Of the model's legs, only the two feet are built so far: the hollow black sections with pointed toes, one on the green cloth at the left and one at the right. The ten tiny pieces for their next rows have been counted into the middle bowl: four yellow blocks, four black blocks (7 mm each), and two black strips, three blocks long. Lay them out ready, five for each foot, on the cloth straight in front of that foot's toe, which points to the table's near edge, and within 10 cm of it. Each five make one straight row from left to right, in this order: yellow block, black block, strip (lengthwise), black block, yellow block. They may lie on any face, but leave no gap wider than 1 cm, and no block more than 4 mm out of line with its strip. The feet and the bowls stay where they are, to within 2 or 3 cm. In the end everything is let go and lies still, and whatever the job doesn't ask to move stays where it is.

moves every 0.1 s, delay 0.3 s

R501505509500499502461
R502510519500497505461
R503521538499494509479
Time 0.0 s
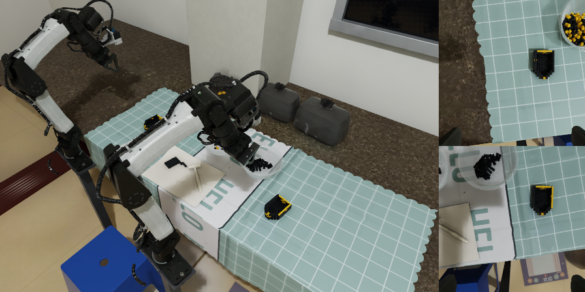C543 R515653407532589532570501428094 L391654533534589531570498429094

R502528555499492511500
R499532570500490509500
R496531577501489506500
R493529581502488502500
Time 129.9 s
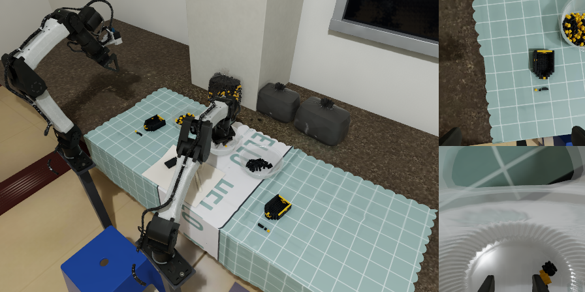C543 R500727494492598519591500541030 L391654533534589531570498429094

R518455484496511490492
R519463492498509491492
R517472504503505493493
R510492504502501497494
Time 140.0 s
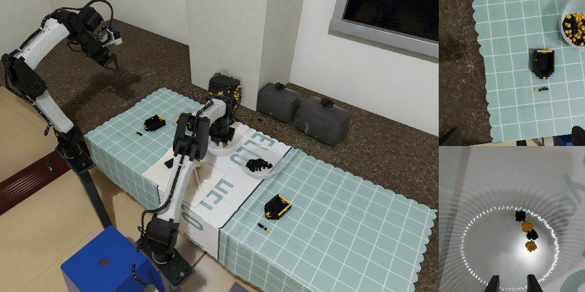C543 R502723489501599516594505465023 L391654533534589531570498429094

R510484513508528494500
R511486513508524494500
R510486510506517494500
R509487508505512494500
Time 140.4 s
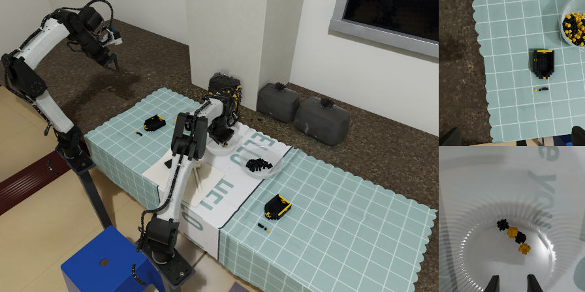C543 R503723491507598517577505436023 L391654533534589531570498429094

R507487506504508495500
R506487506503506495500
R505488505503504495500
R505488504503504495500
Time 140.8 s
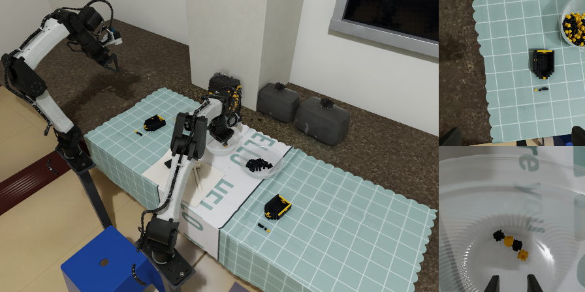C543 R504723492511598519568507427023 L391654533534589531570498429094

R505488504502504495500
R505488504502504495500
R504488503502503495500
R504488503502503495500
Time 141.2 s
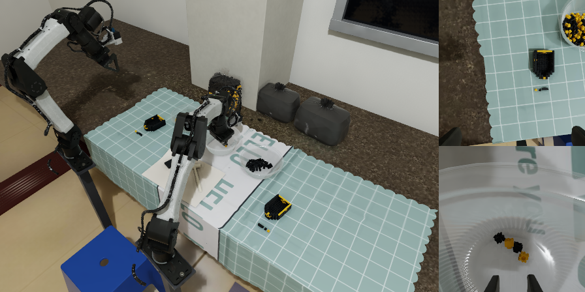C543 R504723493511597520567507426023 L391654533534589531570498429094

R504488503502503495500
R504488503502503495500
R504488503502503495500
R504488503502503495500
R504489503502503496500
R503489503502502497500
R503489502502502498500
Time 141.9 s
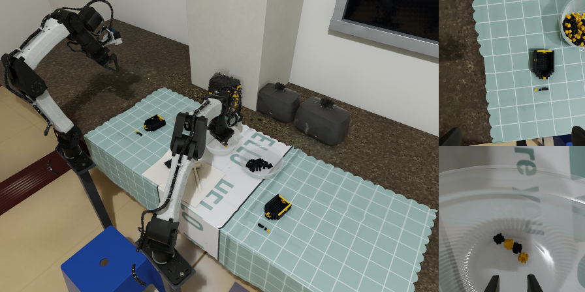C543 R504722493512597520566507425023 L391654533534589531570498429094

R503489502502501498500
R502489503
R502489503
R502489503
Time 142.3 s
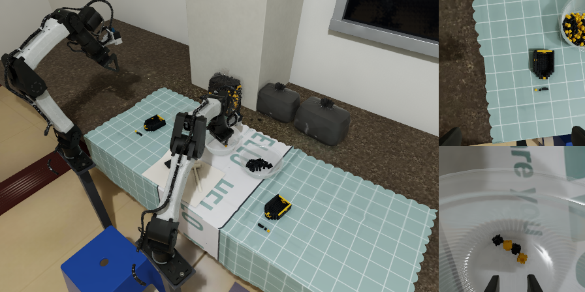C543 R505722493515597519565505424023 L391654533534589531570498429094

R502490503
R502489503
R502490503
R501490503
R499482504504500501500
R496473505506500502500
R494466510508500504500
R492459514510499505500
R492466519508494504500
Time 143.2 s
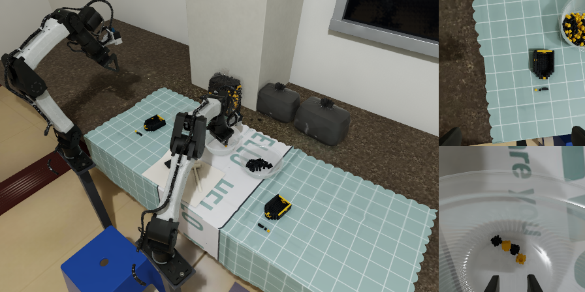C543 R505722493515597519565505424023 L391654533534589531570498429094

R491478519505490503500
R489494517503482499500
R487520512499475496500
R488538503495472494500
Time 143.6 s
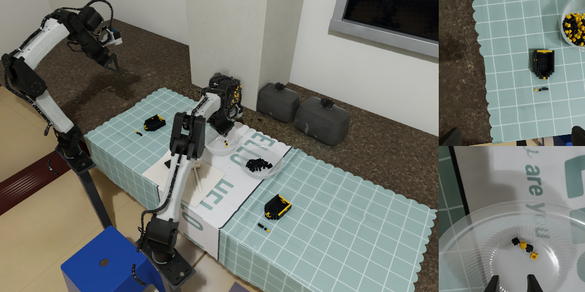C543 R505711499515594529565513425023 L391654533534589531570498429094

R493535503498472491500
R500523505502475489500
R505507507507477487500
R509492511510480486500
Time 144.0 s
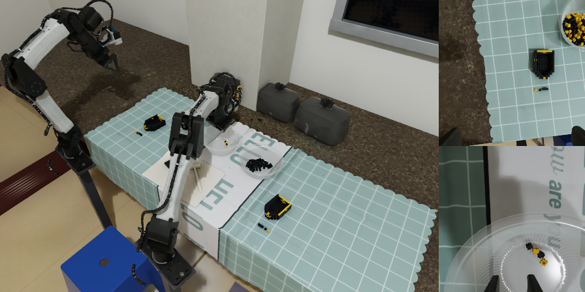C543 R503714501514594531578509439023 L391654533534589531570498429094

R512487511511483485500
R514489511509486486500
R514495506506489487500
R511496506504492490500
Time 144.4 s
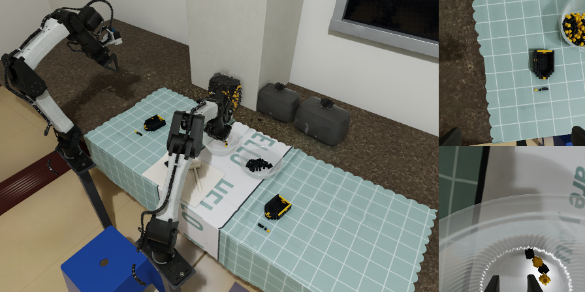C543 R502723499515593533589501455023 L391654533534589531570498429094

R509493504503495493500
R507490505504496495500
R506490503503497497500
R505491502503497498500
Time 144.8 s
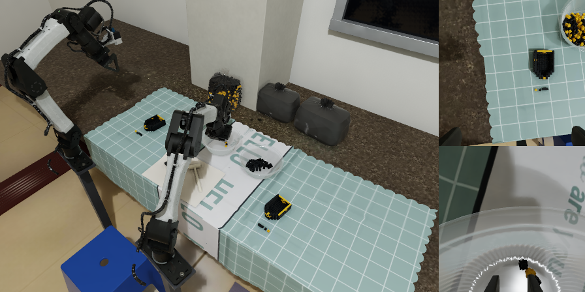C543 R505724500521590537593494463023 L391654533534589531570498429094

R504491501502498498500
R504491501502498498500
R504491501502498498500
R504491501502498498500
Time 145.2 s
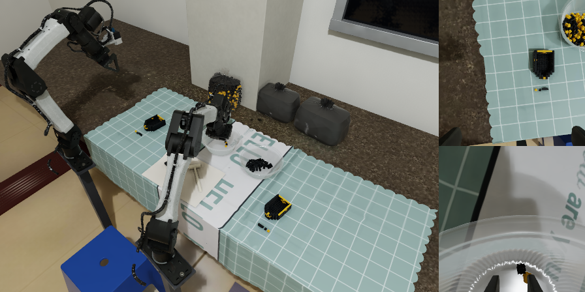C543 R505723501522590538593493464023 L391654533534589531570498429094

R504491501502498498500
R504491501502498498500
R504492501502499499500
R503495501
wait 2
